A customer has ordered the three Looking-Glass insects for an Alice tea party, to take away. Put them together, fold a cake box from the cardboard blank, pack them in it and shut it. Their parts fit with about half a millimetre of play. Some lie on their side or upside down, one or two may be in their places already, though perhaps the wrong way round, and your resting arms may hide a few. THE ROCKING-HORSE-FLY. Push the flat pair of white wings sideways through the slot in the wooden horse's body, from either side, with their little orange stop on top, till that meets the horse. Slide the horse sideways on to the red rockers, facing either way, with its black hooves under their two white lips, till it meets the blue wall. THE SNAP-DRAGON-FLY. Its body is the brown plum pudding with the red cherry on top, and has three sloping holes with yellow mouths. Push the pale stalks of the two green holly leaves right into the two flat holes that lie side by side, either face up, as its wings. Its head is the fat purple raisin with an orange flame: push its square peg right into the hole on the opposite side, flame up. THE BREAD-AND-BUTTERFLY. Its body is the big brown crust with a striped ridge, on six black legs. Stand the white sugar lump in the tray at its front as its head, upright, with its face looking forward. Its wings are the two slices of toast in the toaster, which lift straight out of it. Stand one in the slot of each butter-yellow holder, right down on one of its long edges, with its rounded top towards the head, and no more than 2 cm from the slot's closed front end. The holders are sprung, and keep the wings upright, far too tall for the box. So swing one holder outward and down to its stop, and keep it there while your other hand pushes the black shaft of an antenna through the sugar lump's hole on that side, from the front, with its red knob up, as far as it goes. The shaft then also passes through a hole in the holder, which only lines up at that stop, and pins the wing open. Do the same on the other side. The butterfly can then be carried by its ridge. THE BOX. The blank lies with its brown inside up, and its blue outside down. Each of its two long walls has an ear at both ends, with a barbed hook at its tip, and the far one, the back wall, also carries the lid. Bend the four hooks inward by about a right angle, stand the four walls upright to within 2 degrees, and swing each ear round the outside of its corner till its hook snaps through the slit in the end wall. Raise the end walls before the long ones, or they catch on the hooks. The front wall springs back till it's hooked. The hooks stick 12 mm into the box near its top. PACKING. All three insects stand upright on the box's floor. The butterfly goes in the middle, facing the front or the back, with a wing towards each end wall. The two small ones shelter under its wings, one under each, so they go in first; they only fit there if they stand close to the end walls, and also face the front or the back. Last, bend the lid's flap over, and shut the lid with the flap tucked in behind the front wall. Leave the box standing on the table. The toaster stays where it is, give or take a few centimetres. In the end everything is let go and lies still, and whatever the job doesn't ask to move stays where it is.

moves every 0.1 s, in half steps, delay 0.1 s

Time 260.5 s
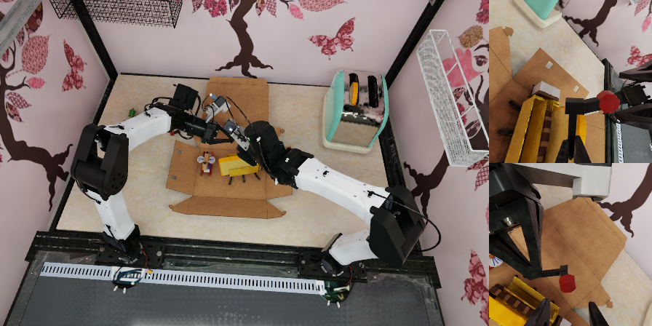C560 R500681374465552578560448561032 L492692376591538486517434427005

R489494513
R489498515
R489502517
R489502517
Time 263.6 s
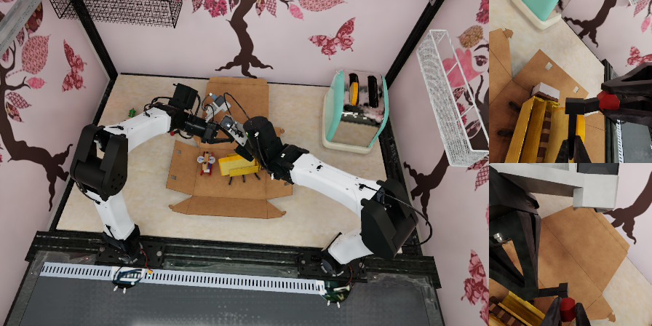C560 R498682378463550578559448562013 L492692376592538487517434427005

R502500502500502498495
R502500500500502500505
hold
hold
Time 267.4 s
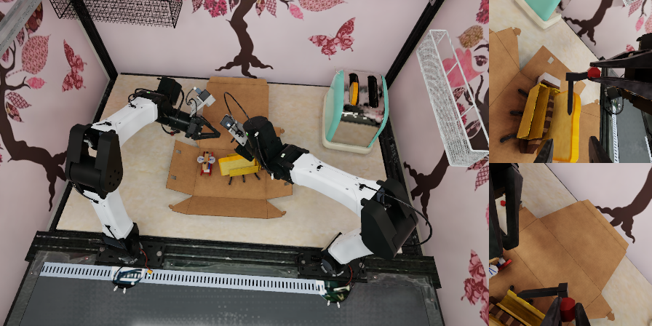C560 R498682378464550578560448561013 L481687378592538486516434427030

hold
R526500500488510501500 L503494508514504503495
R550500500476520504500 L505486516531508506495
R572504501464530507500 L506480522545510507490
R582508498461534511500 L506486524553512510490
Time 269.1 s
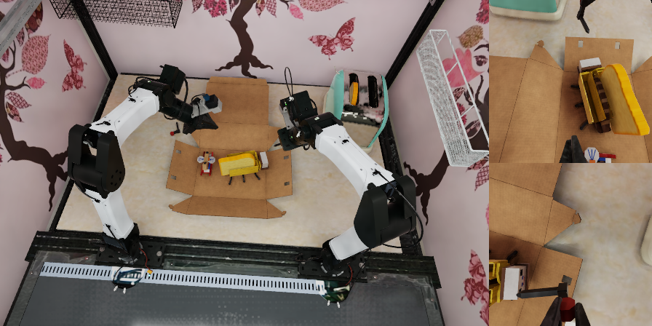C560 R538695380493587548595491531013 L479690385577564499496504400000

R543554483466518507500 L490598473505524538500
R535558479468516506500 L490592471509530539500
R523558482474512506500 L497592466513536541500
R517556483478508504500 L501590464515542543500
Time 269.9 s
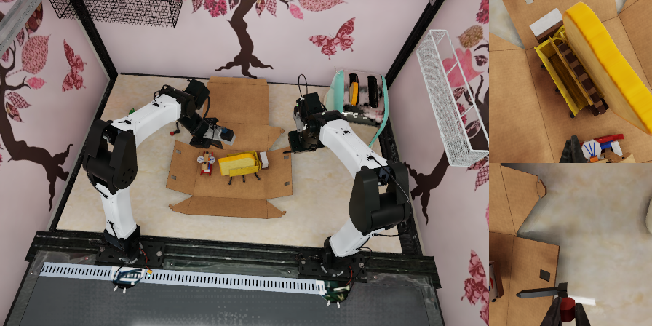C560 R546706380495594534598499518013 L483706377554583490459516410000

R458534475484498499500 L525528488519532519500
R472522480488498499500 L523520492513522511500
R493512486490502499500 L520516495506514506500
R501510488492502499500 L526510494504512502500
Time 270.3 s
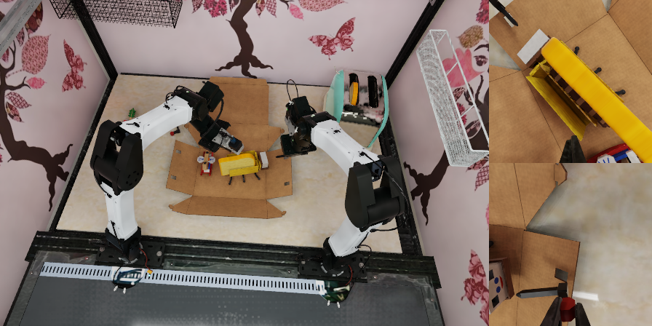C560 R540710378494595530598501519013 L489706375550586491444524421000

R501510488492500499500 L529510492502510500500
R501510488492500499500 L529514490500508500500
R501510488492498499500 L525514492498506500500
R499510488492498499500 L526514496498506500500
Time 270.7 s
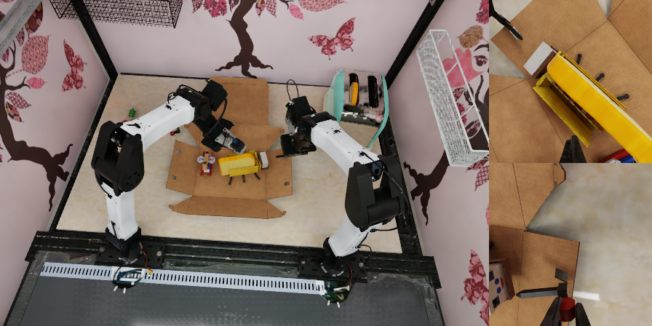C560 R540710378494595530598501518013 L492704375552585491441528424000

R499510488492498499500 L526512496498506498500
R501510488492498499500 L525514492498506498500
R501510488492498499500 L523516490496506498500
R501510488492498499500 L519516493
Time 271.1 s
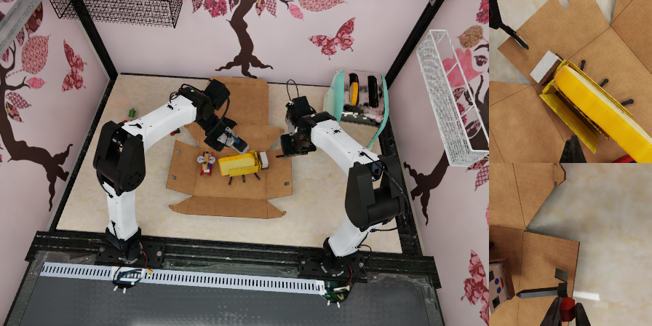C560 R540710378494595530598501518013 L494702374553584491440530426000

R501510488492498499500 L516518497
R499510488492498499500 L512520497
R501508488492498499500 L510522497
R501508490494500498500 L510524495
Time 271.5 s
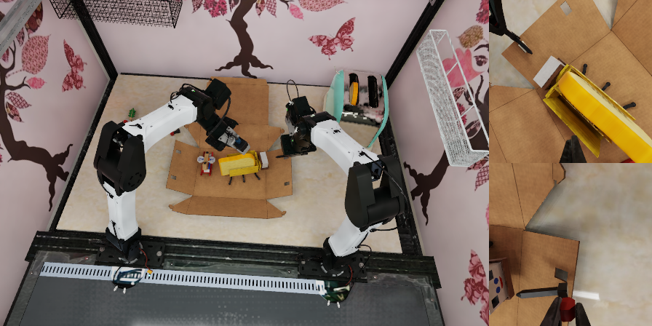C560 R541710378494595529598501518013 L496702374554583490439531427000

R501504492 L510524495
R500504494 L508524495
R499504492 L510524495
R500504494 L510524495
R499504492 L508524495
R499504492 L508524495
R499504492 L510524495
R499504492 L508524495
R499504492 L508524495
R500504494 L510524495
R500504496 L508524495
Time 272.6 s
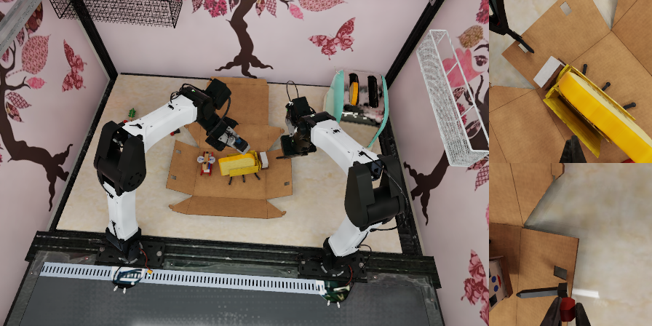C560 R541710377494596528598501518013 L496702374555583490439531427000

R500502498 L508524495
R498502498 L508524495
L510524495
L508524495
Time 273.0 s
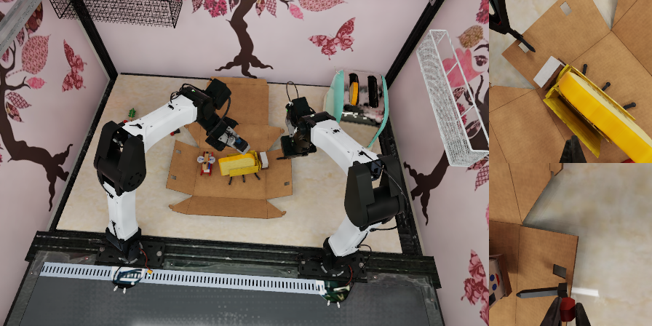C560 R541711377494596527598501518013 L496702374554583490439531427000

L508520497
L506516498
L506514498
L506514498
L507520489
L509528481496504500500
L509524465
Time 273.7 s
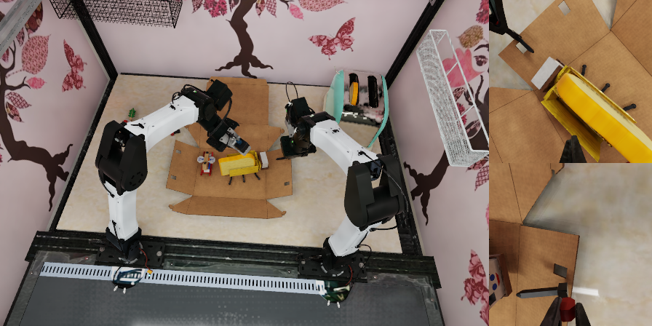C560 R541711376495596527598501518013 L496703374554583489439530427000

L508516451494502502500
L510504443
L512490441
L510498447
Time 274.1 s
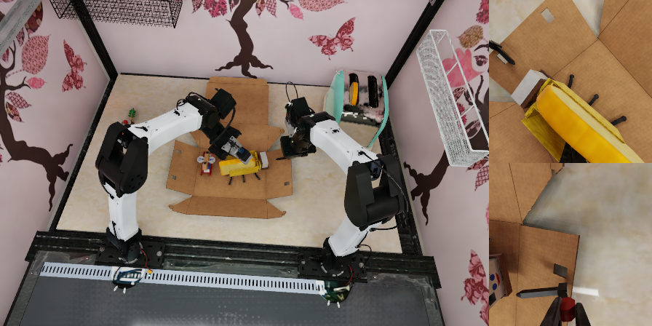C560 R541711376495596527598501518013 L498707367553584485436528428000

L508514451
L504520470
L502528478500494502500
L503528484502494502500
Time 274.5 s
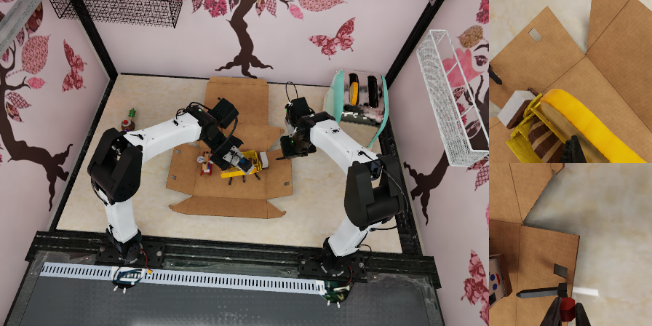C560 R541711376495596527598501518013 L499708360554583484436528429000

L500530480502494502500
L501520484
L499516490504496504500
L500514494504494504500
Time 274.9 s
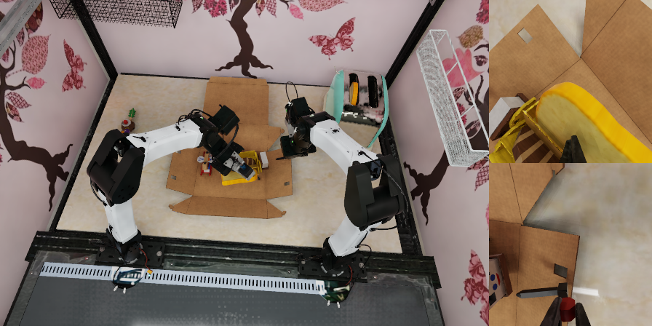C560 R541711376494596527598501518013 L500711358554582484436528428000

L497518490502496504500
L495522488502496504500
L495522490502496504500
L495522490502494504500
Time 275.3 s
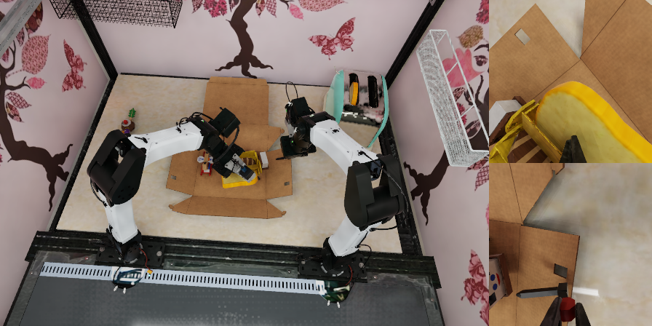C560 R541711376494596527598501518013 L501713357555582484436529429000

L495514492502494506500
L496510494502494506500
L494506496502494506500
L494506496502496504500
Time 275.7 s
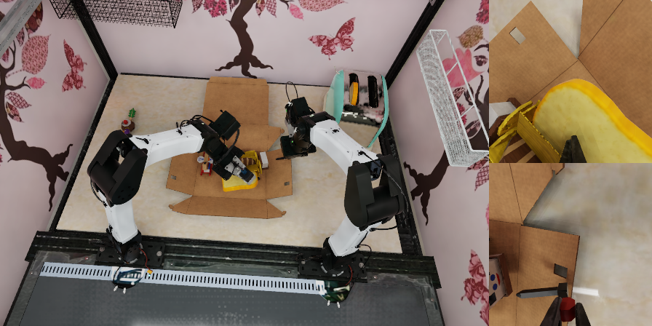C560 R541711376494596527598501518013 L501715356555582485437529428000

L494506496502496504500
L494506496502496506500
L494506494502496506500
L494506494502496506500
L494506494502496506500
L494506496502496506500
L494506496502496504500
L492506497
L492506497
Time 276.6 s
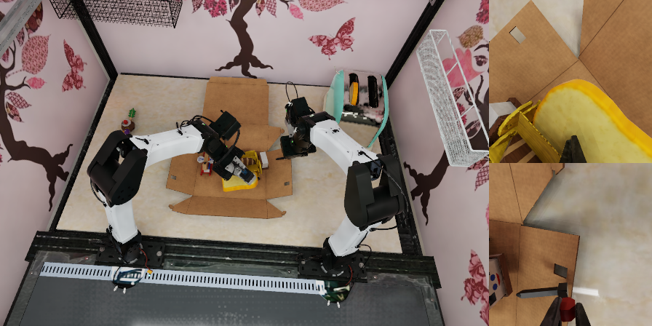C560 R541711376494596527598501518013 L501715356555582485437529428000

L494506496
L494506496500496504500
L492506497500496504500
L490506495500494506500
L487508493501490508500
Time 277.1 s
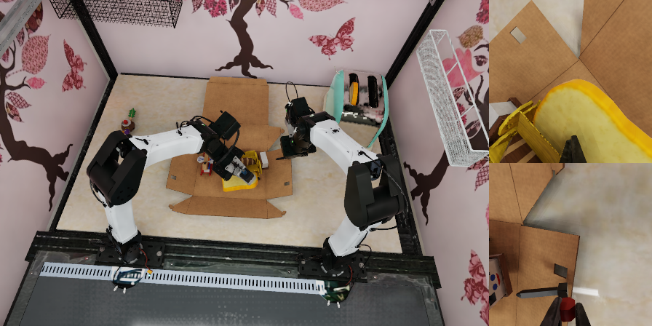C560 R541711376494596527598501518013 L501715356555582486437530428000

L487508493501490508500
L487508493500492506500
L492506497500496504500
L496506498500500502500
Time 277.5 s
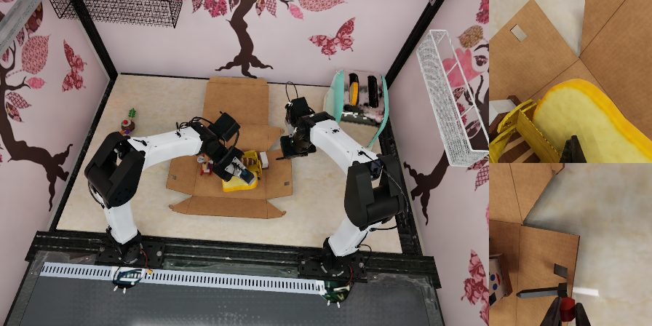C560 R541711376494596527598501518013 L501715356555583488439530427000

L496506498
L496506498
L496504498
L496504498
L496504498
L496504498
L496506498
L496504498
L496504498
L496504498
L496504498
L496504498
L496504498
R494500498498500498500 L496504498
R490502497 L498504500
R483502493 L498502500
R485504491496500498500
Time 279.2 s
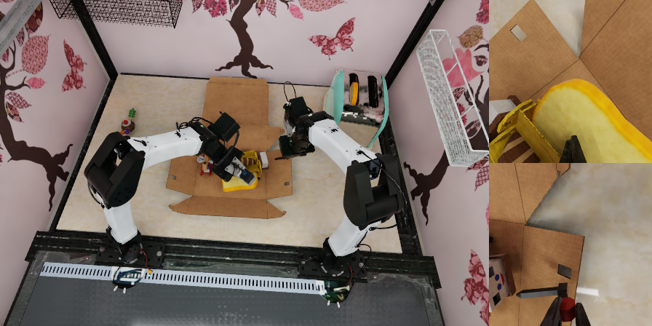C560 R539711376494596526598501519013 L501715356555583488439530427000

R487504491 L500500500
R489504493 L500500502500500500500
R496504494
hold
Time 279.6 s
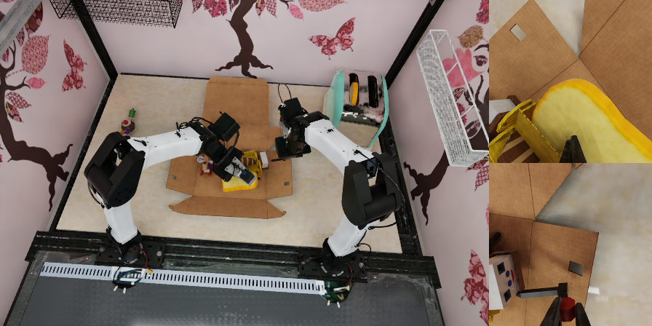C560 R536711375494597525598501519013 L501715356555583488439530427000

R506502500
R506502500
R506502500
R506502500
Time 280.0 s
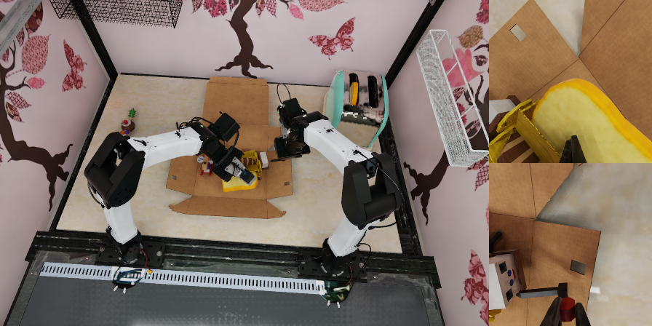C560 R536711375494597525598501519013 L501715356555583488439530427000

R506500500
R506500500
R506500500
R504500502
R504500502
R504500502
R504500502
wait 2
R498502498498502498508
R492504497
R486504495498500496500
R487504493
R492500497
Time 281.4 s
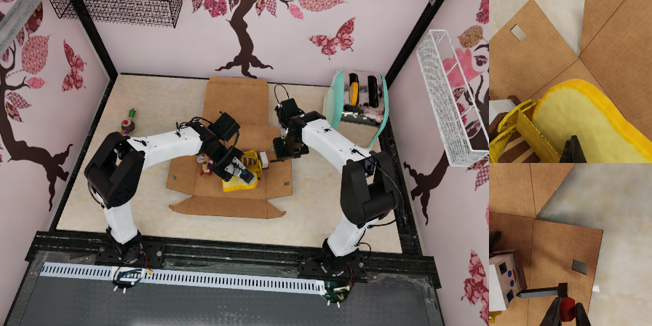C560 R535712375496597524598500519014 L501715356555583488438530427000

hold
hold
hold
hold
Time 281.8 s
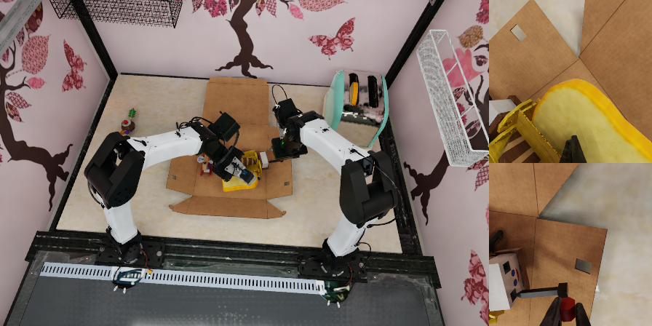C560 R534712374496597524598499518014 L501715356555583488438530427000

hold
R494500498
R488502497
R484502497
R488500497
R494500500
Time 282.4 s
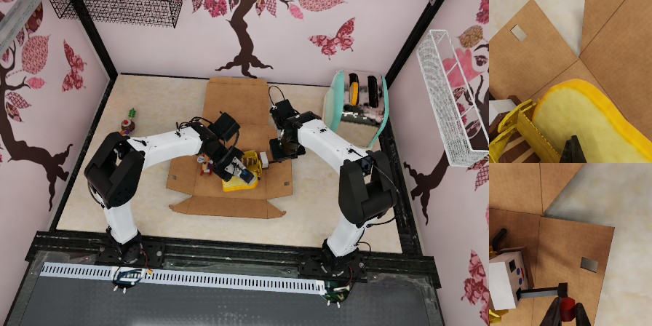C560 R532712374496597523598499519014 L501715356555583488438530427000

hold
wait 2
R494500498
R488500497
R484498497
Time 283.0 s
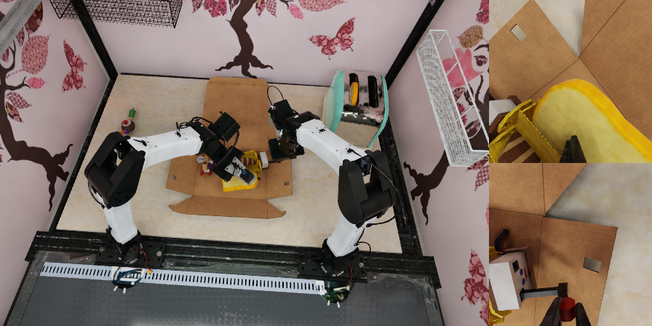C560 R532712374497597524598499518014 L501715356555583488438530427000

R482500495
R484500497
R484500495
R490500497
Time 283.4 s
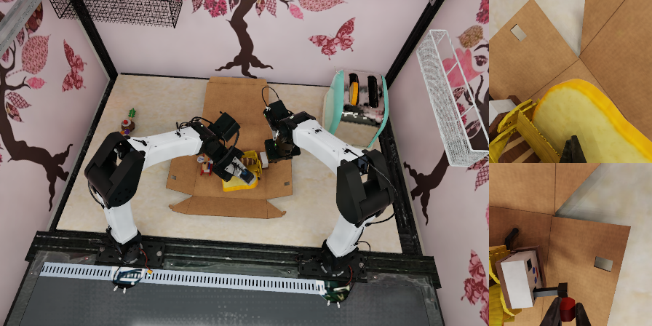C560 R528712373496597524598499519014 L501715356555583488438530427000

R496500498
hold
hold
hold
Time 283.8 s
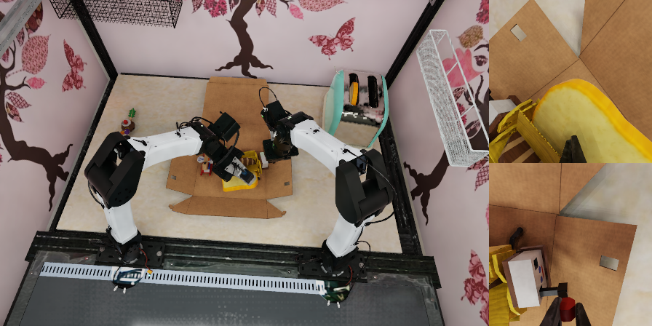C560 R527712373496597524598499519014 L501715356555583488438530427000

R496500498
R490500499
R486500497498500500500
R482500497
R484500495
R484500495
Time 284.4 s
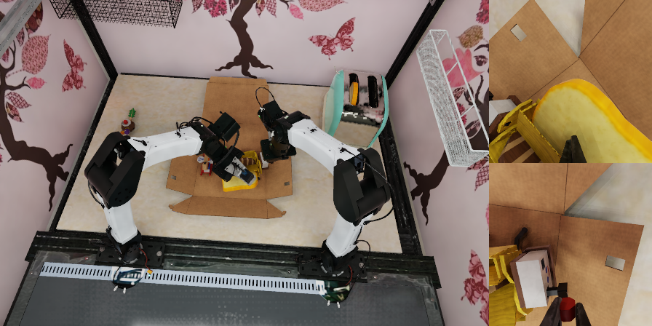C560 R525712373497597523598499519014 L501715356555583488438530427000

R490500495
R494500496
hold
hold
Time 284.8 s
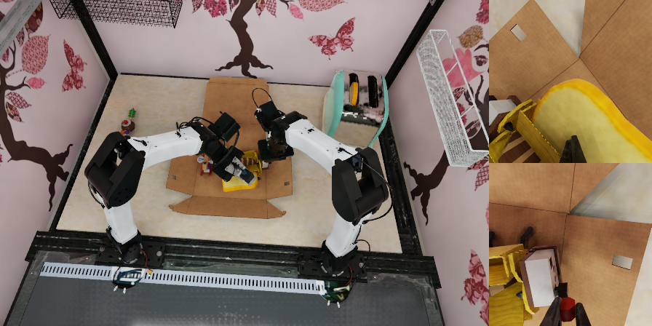C560 R524712372497597523598499518014 L501715356555583488438530427000

hold
R496500498
R492500499
R494500498
R496500498
hold
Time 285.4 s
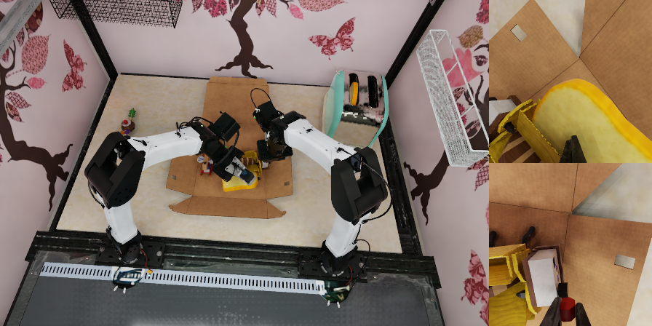C560 R523712372497597523598499519014 L501715356555583488438530427000

hold
R498500498500500500526
R498500498500500500526
R498500498500500500515
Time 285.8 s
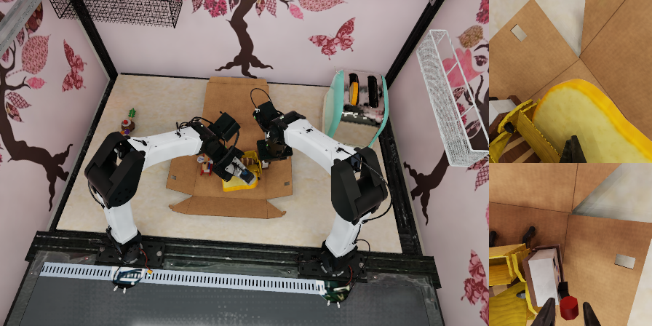C560 R523712372497597523598499518031 L501715356555583488438530427000

hold
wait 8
R502480496
R503460492
R503442488
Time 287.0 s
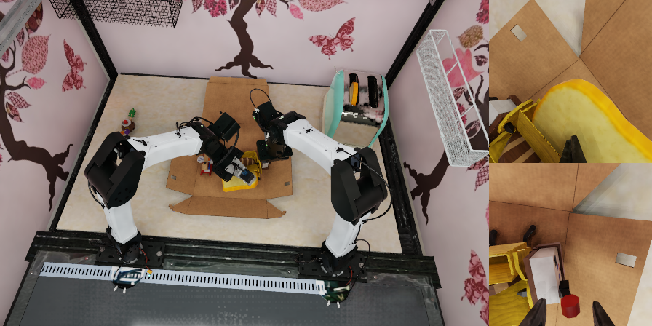C560 R523711372497597522598499518039 L501715356555583488438530427000

R505432484
R507448481
R507464485
R507478489
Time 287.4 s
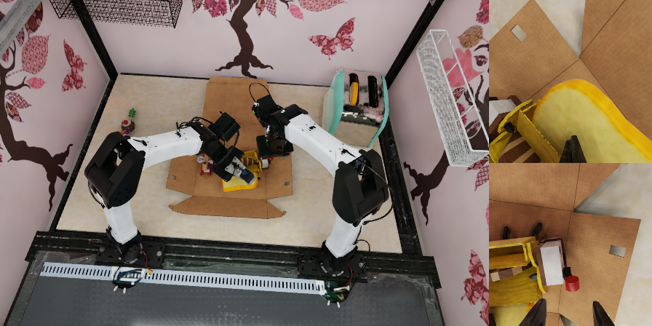C560 R522704371497597522598499519039 L501715356555583488438530427000

R504484494
R502484496
R502484498
R502484500
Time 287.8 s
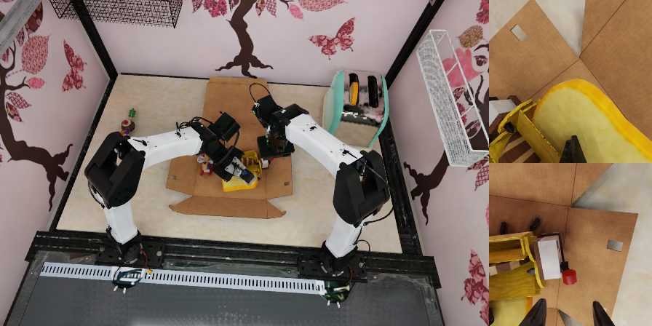C560 R523704370498598521598498519039 L501715356555583488438530427000

R502484500
R502484500
R502484500
R502484500
R502484500
R500488500
R500492500
hold
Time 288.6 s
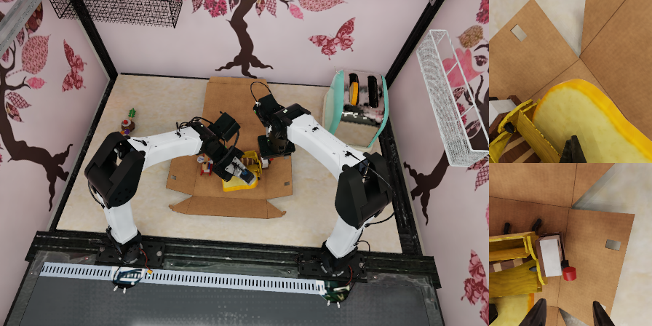C560 R523702370497597523598499518039 L501715356555583488438530427000

hold
L500490502
L502478504502500498500
L501466512
L498454520500500500500
L490444531
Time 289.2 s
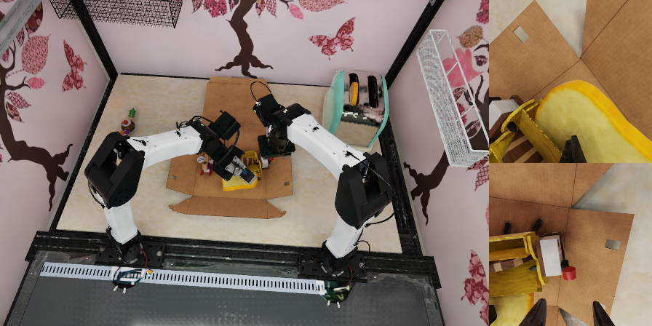C560 R523702370497597523598499518039 L501713356555583488438530427000

L481444540496500502500
L478468524492500505500
L482490505492502507500
L487502489492502507500
